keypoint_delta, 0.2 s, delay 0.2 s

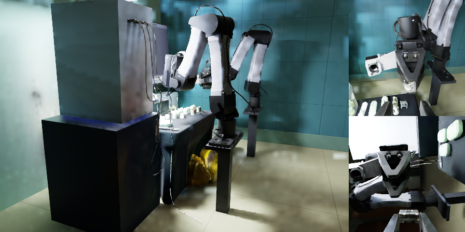R 125 105 1299, -54 6 -84, 8 100 2, 24. L 78 85 1242, 55 0 84, 84 -1 -55, 34. Camera 270, 0 21 98, 100 0 0

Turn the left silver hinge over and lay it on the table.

R484479494498484505488475503 L501498516495499504502496498
